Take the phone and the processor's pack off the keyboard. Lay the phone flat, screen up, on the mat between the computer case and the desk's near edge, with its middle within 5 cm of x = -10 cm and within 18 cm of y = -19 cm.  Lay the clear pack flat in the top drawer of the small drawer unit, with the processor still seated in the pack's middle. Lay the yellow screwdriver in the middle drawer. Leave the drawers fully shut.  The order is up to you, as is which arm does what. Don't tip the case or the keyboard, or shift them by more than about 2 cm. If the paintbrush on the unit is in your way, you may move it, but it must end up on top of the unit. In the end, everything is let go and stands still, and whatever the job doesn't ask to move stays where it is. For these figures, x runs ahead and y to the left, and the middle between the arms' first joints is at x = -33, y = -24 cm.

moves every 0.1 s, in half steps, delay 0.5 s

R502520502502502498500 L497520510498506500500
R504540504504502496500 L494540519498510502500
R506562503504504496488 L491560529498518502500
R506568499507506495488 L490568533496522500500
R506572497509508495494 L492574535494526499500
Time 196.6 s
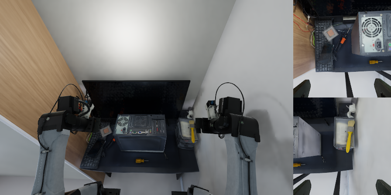C545 R570634330504587550600499494092 L422637334501589546600502495092

R505548494506506497500 L497552526496520500500
R502550496506506497491 L497552526498522500500
R506556503511506495491 L495554532500522500500
R504572498509508495495 L492570535498524500500
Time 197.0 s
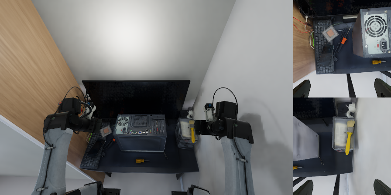C545 R571642332506585552600497493084 L421644338502589545600502490092

R502552496504506496500 L497556524496520498500
R502552498504506496491 L497554524496522498500
R504556504509508495491 L495556532500522500500
R504572502509508495500 L492572537498526500500
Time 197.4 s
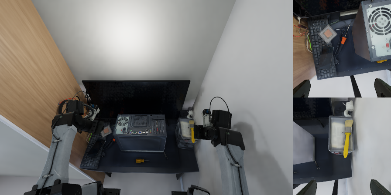C545 R572653332509583555599495491074 L419655342506591542598503480092

R502554498504506496500 L495556524496520498500
R502554496504508496491 L495554524496520498500
R504556504511508495491 L495556532500522498500
R504572502509508495500 L492572537498524500500
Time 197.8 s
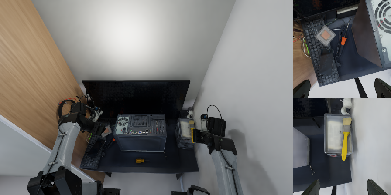C545 R573663333513580558599492489065 L418665347509592539596503471092

R502556496504506496500 L495558524496520498500
R502556496504506496491 L495556524496520498500
R506560505509506495491 L493556531498522498500
R504578502506508497500 L492572537498524498500
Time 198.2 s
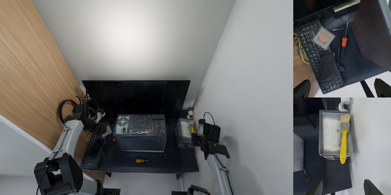C545 R574674334516578561599490486057 L417675352512593536592503461092

R502566496498506498500 L495552530498520498500
R501552492496506500500 L493546531500520498500
R502534500502506498495 L490548541502522498500
R500538502504506498495 L487562551504524500500
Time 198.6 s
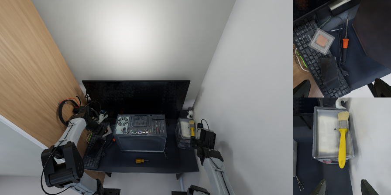C545 R575684336520573565598488483049 L415686356515594531588502452092

R498534496 L489540545506518499500
R499522494 L487534545506520499500
R498508498 L484538555508522501500
L481554562508524501500
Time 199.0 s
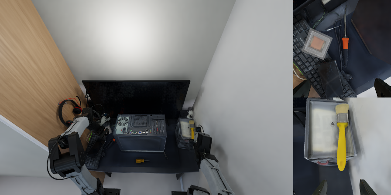C545 R576694336523572566597486481046 L414698359518595525583499444092

L487540543504518498500
L481538544506520501500
R498504498 L472538553510522501500
L468546555510524501500
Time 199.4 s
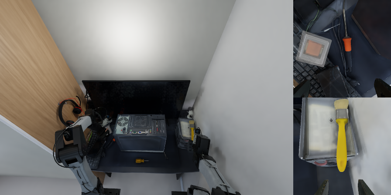C545 R577698336525571566597485480042 L413709363520596520577497436092

L467550547508524501500
L467540545510522501500
L469528545512520501500
L473520541512516501500
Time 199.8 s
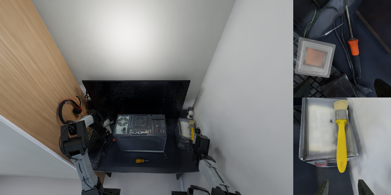C545 R576698336525571566597486479042 L411718368522596517570497428092

L478516538512514501500
L485510531510510499500
L485508529508508499500
L483506528508506499500
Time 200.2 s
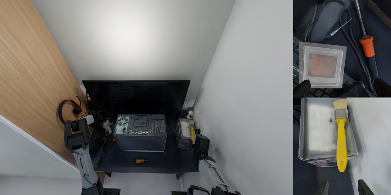C545 R576698336525571566597486478042 L407728372522596514562498421092

L483508528508506499500
L483510524506506499500
L485510525506506499500
L486508523506506499500
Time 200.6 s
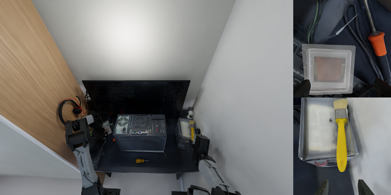C545 R576698336525571566597486478042 L404731375522596515556500417092

L488504519506504499500
L490500517506504499500
L492498517506502499500
L492498517
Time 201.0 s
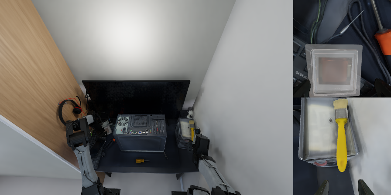C545 R576698336525571566597486478042 L402733376522596515554501416092

L492498517
L492498517
L495498513
L499498510
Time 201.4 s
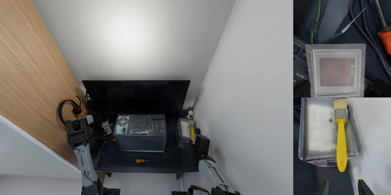C545 R576698336525571566597486478042 L402734377522596515552502415092

L501498506
L502500504
hold
hold
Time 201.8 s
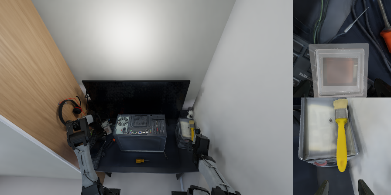C545 R576698336525571566597486478042 L401734378522596516552503415092

hold
hold
R503506510 L504500500502500500500
R506514521 L510498501506500501500
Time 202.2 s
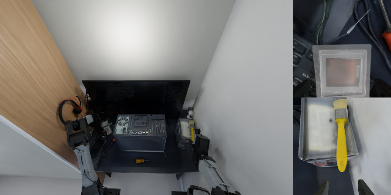C545 R576698336525571566597486478042 L401734379522596517552503415092

R510532535 L516500498506500499500
R513540548 L524500484504500498500
R515536548 L522494484
R515522548 L517486488
R514498542 L512476497
R513488530 L510474497
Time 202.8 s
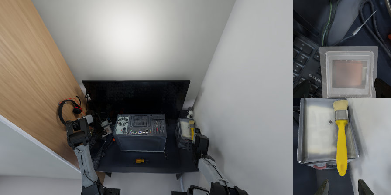C545 R577700338525571566597486478042 L400735381522595521552507415092

R510482523506500499494 L511474495
R510480523506498499494 L511474495
R510482523506500499488 L510476501
R508482521506500501488 L508480505
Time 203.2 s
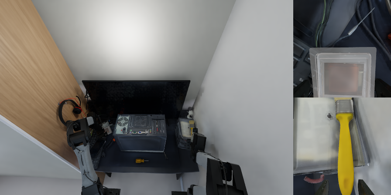C545 R578709343525573564597486479042 L401737379522595522552507415092

R506486517504500500488 L504490502
R505492509502500500488
R504498502500500500488 L500502496
R500500500500500502489 L500502496
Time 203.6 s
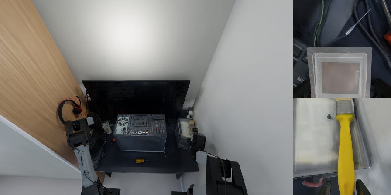C545 R578709344525573564597485479034 L402736379522595522552507415092

R500500500500500502494
R500500500500500502494
R500500500500500500494
R500500500500500500504
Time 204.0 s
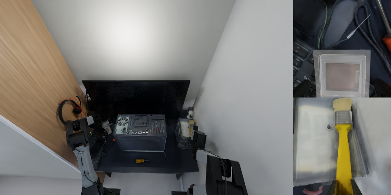C545 R579707346525571566597485479020 L403734379522595523552508415092

R500490498504500498500 L498510500
R498478498508498499500 L498522502
R496460500517496496500 L498530504
R492442501523494494500 L498540504
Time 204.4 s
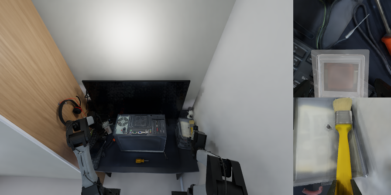C545 R579707346525571566597486479019 L403734379522595523552508415092

R474458513519490496500 L500540500
R455484525508484499500 L500540498494500497500
R444506536500482500500 L500538496494500497500
R440508550498480500500 L500536498
R455510547498486500500 L500534498
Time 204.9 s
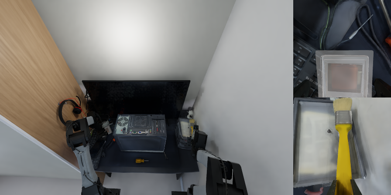C545 R579703347525568569597486479019 L402734380521594525552511415092

R468514539496490500500 L500534498
R479526524494496499500 L500528498496500500494
R488532517492498501500 L500516502498500500494
R491522509 L497502506500500500488
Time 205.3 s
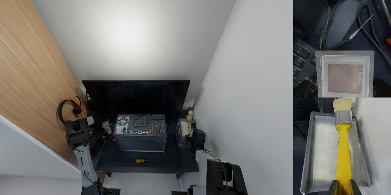C545 R574700352521565573598486485020 L402735380521594525552510415092

R493506507 L498502502500500500488
R494498503 L500502498500500500488
R494498503 L500502498498500500488
R494498503502500498525 L500502496498500500488
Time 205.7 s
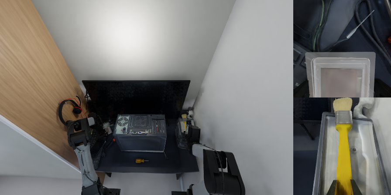C545 R570704357516568571599486491020 L403739380522595522552508415088

R494498503502500498525 L500502498500500500494
R494498503502500500514 L500502496498500500494
L500502496498500500494
L500502496500500500504
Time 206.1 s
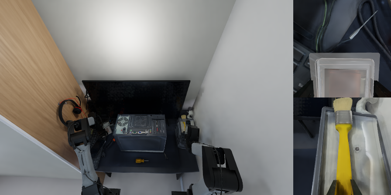C545 R570706358516569570599486491020 L402739380522595523552509415077

hold
R501490490 L500502496
R504478480 L502502496
R507474450 L502502496
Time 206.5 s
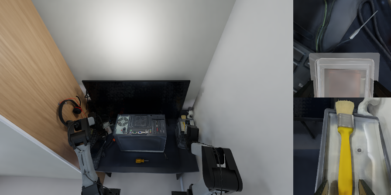C545 R569706358515569571599486492043 L402739381522595523552509415077

R510470429 L502502496
R507486430 L500502496
R511528433 L500502496
R515558435496498502500 L500502496
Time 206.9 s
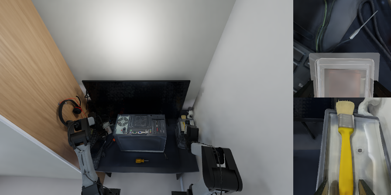C545 R568706358515569570599487492043 L402739381522595523552509415077

R513562437496498504500 L502502496
R508568445493496505508 L502502496
R505568454493494505508 L502502496
R503572456491494505500 L500502496
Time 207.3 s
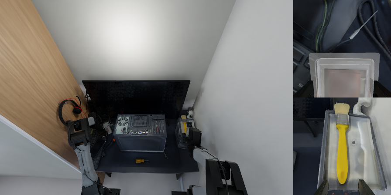C545 R569701351516567573599486491043 L402739381522595523552509415077

R501566456491494505500 L502502496
R498554460491494505500 L502502496
R498546464491494505500 L500502496
R497538468493494505500 L500502496
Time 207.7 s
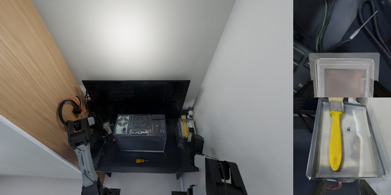C545 R572707346517564575598487489049 L402739381522595523552509415077

R497536468493496505500 L500502496
R495534467494496503500 L502502496
R495534467494496503500 L502502496
R497532468492496503500 L502502496
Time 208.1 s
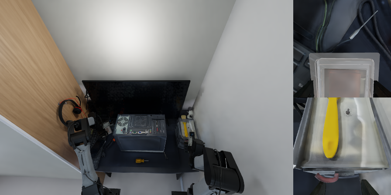C545 R573715343516565575599489489051 L402739381522595523552509415077

R497528470492496503500 L500502496
R495520473494496503500 L500502496
R495514475494496503500 L502502496
R495514473494496503500 L502502496
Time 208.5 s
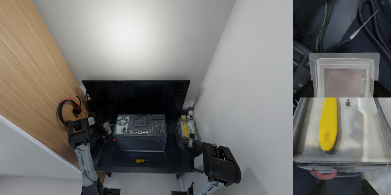C545 R574718342515564575599490489051 L402739381522595523552509415077

R495512475494496503500 L502502496
R495514475494496501500 L500502496
R496508483 L500502496
R497504490 L500502496
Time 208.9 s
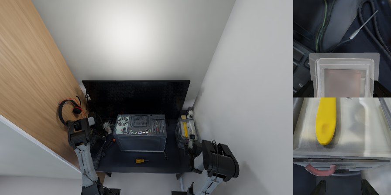C545 R574720341514565575599490490051 L402739381522595523552509415077

R498502496 L502502496
L502502496
L502502496
L500502496
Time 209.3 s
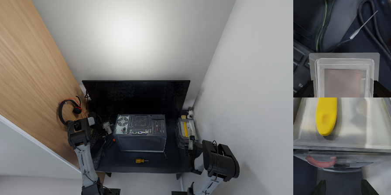C545 R573721339513566574599491491051 L402739381522595523552509415077

R501506506502502500500 L503488494498500500506
R504514515504502500500 L507474495
R504528523504500500500 L513446487498494500500
R505536531506500501500 L520418484500488500500
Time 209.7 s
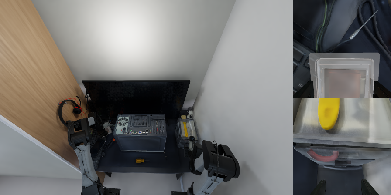C545 R573722338512567573599491492051 L402739381522595523552509415077

R506528539508500501500 L521402488502484500500
R504520537 L518382502508478503500
R503512532 L516376500508472503500
R502506534506502501500 L517378492506468503500
R503504526 L511406495506474503500
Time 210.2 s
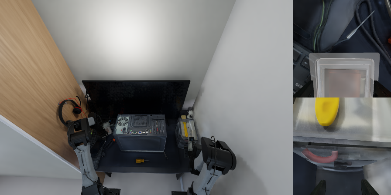C545 R573725339512565575599490492051 L404738378523595521553506416077

R502502520 L507408493504472502500
R501500514 L504404484502468502500
R500498516 L504394484504466502500
R501498514 L501380488506462503500
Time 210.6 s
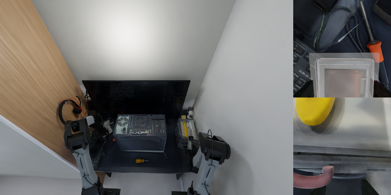C545 R574729343512564576599490492051 L408726375522595523561505421077

R501498514 L497378488506460503500
R501500512 L495388487506462503500
R501500506502500500495 L497388490506460503500
R500500502500500500495 L501382490506458503500
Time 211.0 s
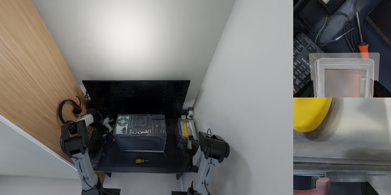C545 R575729344513564576599491492051 L410716372519595523571503430077

R500500500500500500492 L500382496510462503500
R500500500500500500492 L507374507513460505500
R500500500500500500492 L517370508513458505500
R500500500500500500492 L521380508513462505500
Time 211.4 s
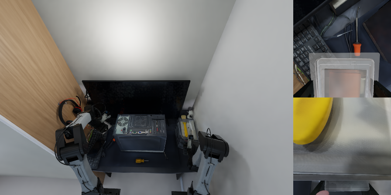C545 R575729346512563577599491491050 L411702368516596525583501444077

R500500484496500500492 L531384509513460505500
R499500468492500501492 L538388506513458505500
R501500456490502501492 L544392507513458505500
R502496448488502499492 L550398507514456503500
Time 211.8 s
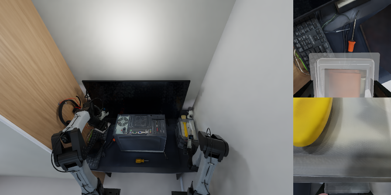C545 R575729346512563577599491491039 L413691365512596524592498460077

R502494442486502499495 L555406508514456503500
R502494442486500499495 L554414506514458503500
R504494442484500498506 L560426506514458503500
R502494440482500498500 L562436507513458505500
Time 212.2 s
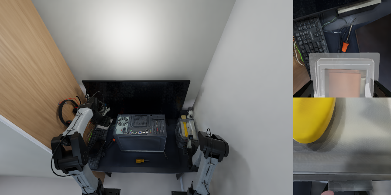C545 R574729345512564576599492491030 L421681365507597524597499475077

R502494440480500498500 L566446507512458503500
R502494440482502498500 L567458509512458503500
R502494444482502496500 L567470511510458503500
R502496442482502496500 L567482511506458505500
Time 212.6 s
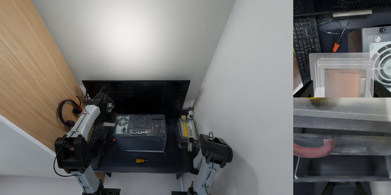C545 R573729337511570571599493491030 L433673365504597524600498491077

R504496458488500495500 L541482510506466505500
R506496466490500495500 L541478514510466503500
R506496466490500495500 L551476513510466503500
R506496464488500495500 L565476515510464505500
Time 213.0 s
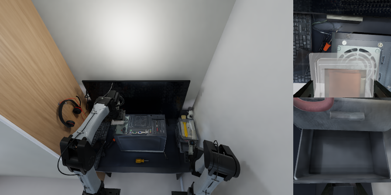C545 R572729329510578562599494491030 L447669365500596527600499506077

R505498472492500495500 L549480511510472505500
R506500479496498496500 L547482513510468503500
R508500483497498494500 L551478513510466503500
R506500483496498496500 L563478517512464503500
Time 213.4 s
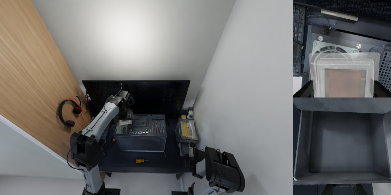C545 R572729323510582556599494491030 L458670365496597524598499520077

R506500485 L567492513510470503500
R505500487 L559502512510472503500
R505502488 L537512514512476503500
R505500492 L519516510512482503500
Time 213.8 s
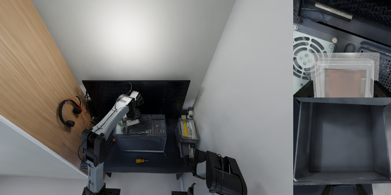C545 R572728321510584554599494491030 L470671366492597522595500531077

R503500494 L503504508512488505500
L494502503505492507500
L492500499502496504500
L492500499
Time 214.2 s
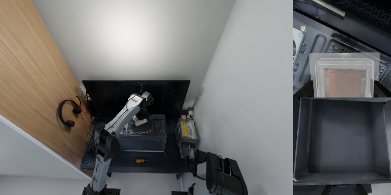C545 R572728320510584553599493492030 L482674366490597521591500542077

L492500499502498504515
L492500499502498504515
L494498499502498504509
L494498499
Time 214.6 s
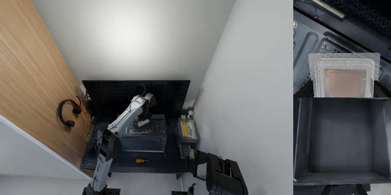C545 R572728319511584553599493492030 L485675368488596525588499547077

L494498499
L494498499
L494488497
L492480495
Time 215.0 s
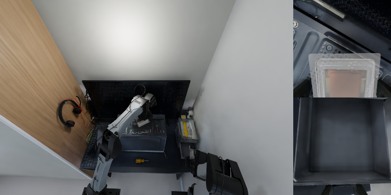C545 R572728319511584553599492492030 L484675368488596525588499547091

L494468495
L496458496
L502454502506500497500
L506458505507500495500
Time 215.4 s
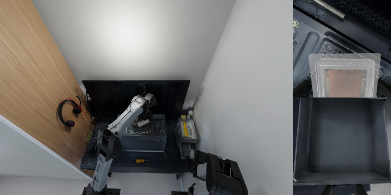C545 R572728319511584553599492492030 L484675368487596525588499548091

L506466503504500496500
L508470505506500497500
L507474507506500497500
L506476503
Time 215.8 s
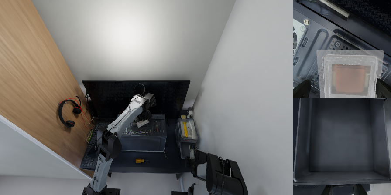C545 R572728319511584553599492492030 L483673366485596523588502548091

L506470505
L506474505
L507482507
L505488507
